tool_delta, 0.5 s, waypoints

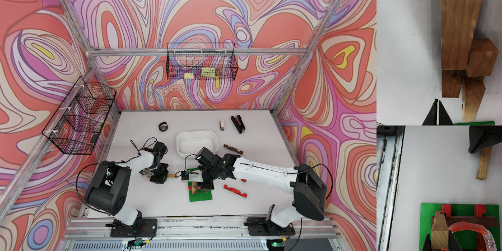R 33 767 280, -50 87 -6, -10 1 100, 15. L -125 856 334, 23 97 -8, 25 2 97, 1. Camera 885, 0 77 64, 100 0 0

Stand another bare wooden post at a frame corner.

R501512501499500499485 L520494454498536497501
